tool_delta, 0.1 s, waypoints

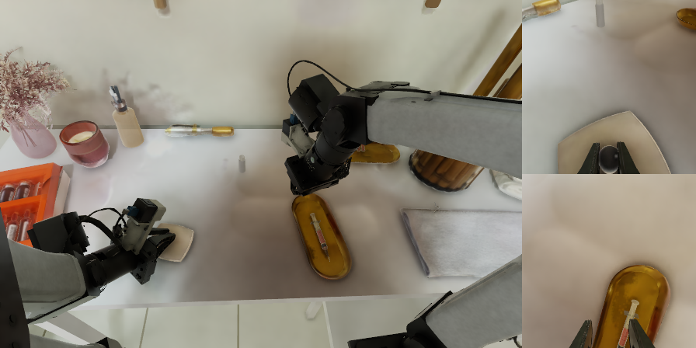R 99 457 361, -17 96 22, 90 6 44, 31. L -169 531 286, 55 47 69, 78 1 -63, 15. Camera 558, 3 76 65, 100 -4 0

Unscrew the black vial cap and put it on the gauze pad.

R475509490495494514499 L501504502497502500485
